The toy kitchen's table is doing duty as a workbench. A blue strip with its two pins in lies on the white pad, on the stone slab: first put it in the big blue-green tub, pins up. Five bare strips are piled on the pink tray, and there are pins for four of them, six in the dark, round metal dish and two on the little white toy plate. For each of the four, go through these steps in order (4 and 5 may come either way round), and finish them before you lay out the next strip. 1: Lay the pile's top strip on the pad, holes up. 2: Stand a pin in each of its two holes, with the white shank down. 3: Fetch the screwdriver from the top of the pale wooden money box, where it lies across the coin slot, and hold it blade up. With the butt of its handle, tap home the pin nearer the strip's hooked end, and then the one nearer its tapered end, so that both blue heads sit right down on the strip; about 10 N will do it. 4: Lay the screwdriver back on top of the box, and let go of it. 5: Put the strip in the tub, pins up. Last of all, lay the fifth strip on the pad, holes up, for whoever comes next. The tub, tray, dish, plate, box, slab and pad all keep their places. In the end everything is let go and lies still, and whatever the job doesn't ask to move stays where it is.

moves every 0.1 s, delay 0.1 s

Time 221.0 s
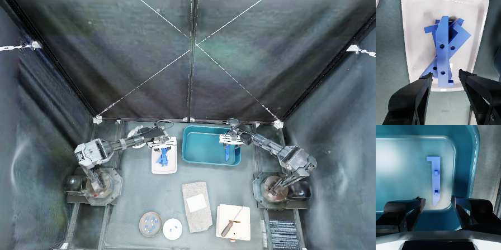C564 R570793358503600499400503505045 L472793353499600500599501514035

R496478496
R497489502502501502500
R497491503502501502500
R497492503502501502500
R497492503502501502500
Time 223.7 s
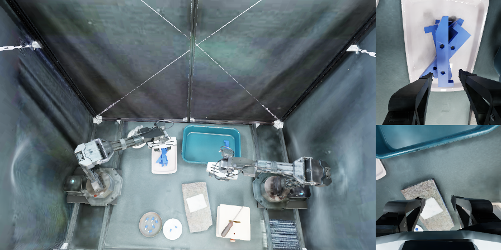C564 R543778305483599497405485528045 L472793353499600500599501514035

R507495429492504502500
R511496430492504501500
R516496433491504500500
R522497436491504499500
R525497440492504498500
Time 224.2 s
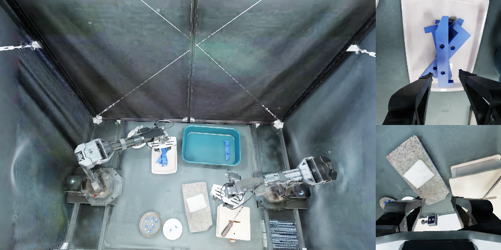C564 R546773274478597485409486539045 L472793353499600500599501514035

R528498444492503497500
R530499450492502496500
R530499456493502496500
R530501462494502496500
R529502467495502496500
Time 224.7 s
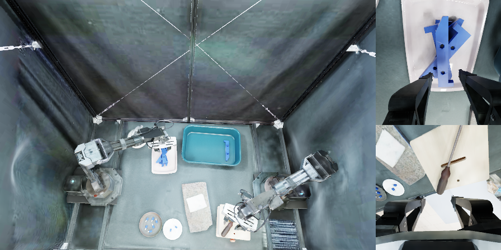C564 R558768251479594474411493546045 L472793353499600500599501514035

R526503473496501495500
R522504480497501495500
R517505486498501496500
R512506492
R508508496
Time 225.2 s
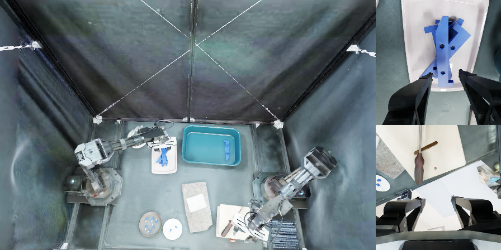C564 R566766242481593468412499548045 L472793353499600500599501514035

R505509500
R504509501
R503509501
R503509501
R503509501
R503508501
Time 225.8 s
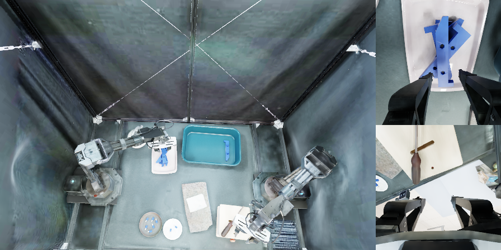C564 R566767242482593468412499548045 L472793353499600500599501514035

R502506500
R501504500
R500502500
hold
hold
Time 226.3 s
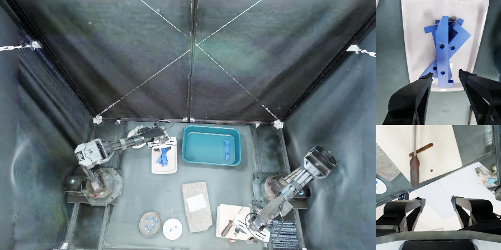C564 R567768242483594469412500548045 L472793353499600500599501514035

hold
L499507500
L499513501500501500500
L498518501
L496519500
L497517499
L497515499
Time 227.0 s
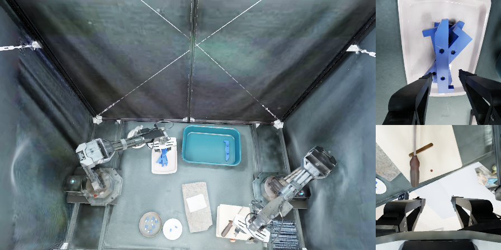C564 R567768242483594469412500548045 L472798353501600501599499514035

L497514499
L497513499
L497514499
L498513499
L497511499
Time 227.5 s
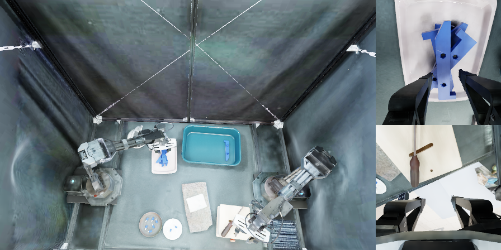C564 R567768242483594469412500548045 L472802354501600501599499514035

L497507499
L497506499
L498505499
L497505499
L497505499
L498504499
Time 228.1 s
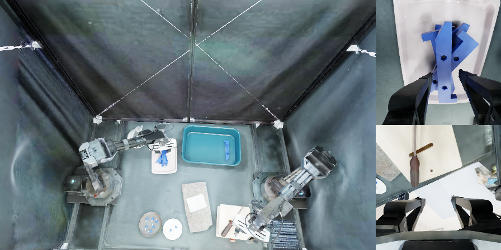C564 R567768242483594469412500548045 L472803353500600501599500514035

L499503499
hold
hold
hold
L500500500500501500465
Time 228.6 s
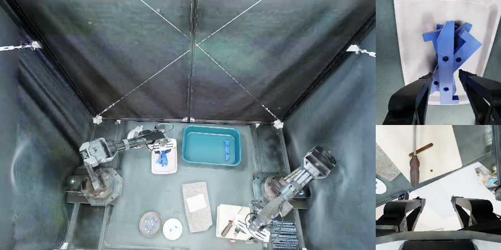C564 R567768242483594469412500548045 L471803353500600500599500514035

L500500500500501500465
L500500500500500500480
L500500500500500500482
L500500500500500500482
L500500500500500500482
L500493500
L500486500
L501479500
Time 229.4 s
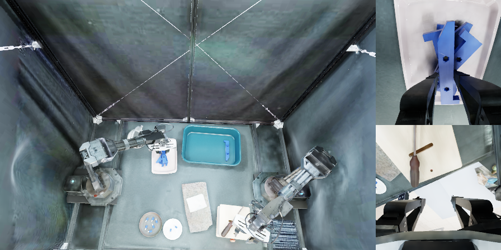C564 R567768242483594469412500548045 L470803353498600499599502513019

L504473502
L511477489502503497490
L515484474502506497490
L518489462501509498490
L514492469501507498490
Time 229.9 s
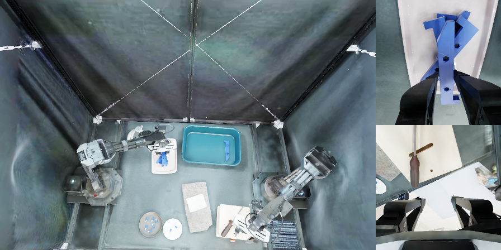C564 R567768242483594469412500548045 L473798346498600500600502507019

L513493470501506498490
L514493468501506498490
L517493462500508498490
L514493469500507498490
L516493471500507498490
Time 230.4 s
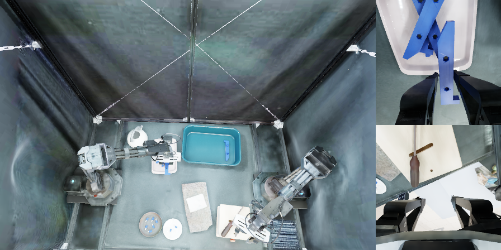C564 R567768242483594469412500548045 L478798332497600500600503496019

L519493469501507498490
L523494464501508498490
L519496470500507499490
L521496472500506499490
L524495471500506498490
